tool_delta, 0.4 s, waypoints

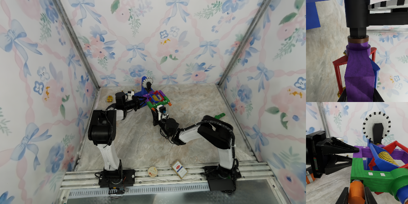R 13 696 478, -51 -1 86, 85 10 51, 20. L -53 697 569, 84 17 51, 15 -98 8, 28. Camera 859, 1 78 62, 100 -1 0

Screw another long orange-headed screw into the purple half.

R498499504501499616498 L498501502500500500494
